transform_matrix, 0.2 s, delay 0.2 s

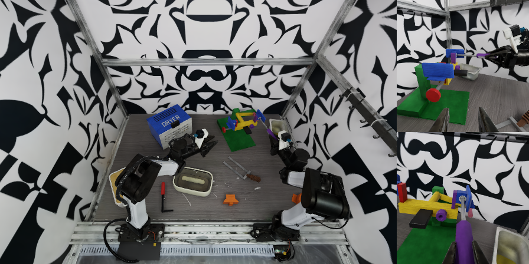R 410 -340 195, 96 28 1, 28 -95 18, 20. L 375 -29 212, 44 -90 6, -90 -44 0, 34. Camera -115 53 894, 62 -1 -78, 0 -100 0
right matrix: -0.055 0.276 0.960 0.410 0.166 -0.945 0.281 -0.340 0.985 0.175 0.006 0.195; gripper: 0.020
left matrix: -0.029 -0.898 0.439 0.375 0.052 -0.440 -0.897 -0.029 0.998 -0.004 0.059 0.212; gripper: 0.034

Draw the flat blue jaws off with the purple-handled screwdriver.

right matrix: -0.006 0.280 0.960 0.411 0.004 -0.960 0.280 -0.339 1.000 0.006 0.004 0.194; gripper: 0.000
left matrix: -0.030 -0.899 0.436 0.375 0.052 -0.437 -0.898 -0.029 0.998 -0.004 0.060 0.212
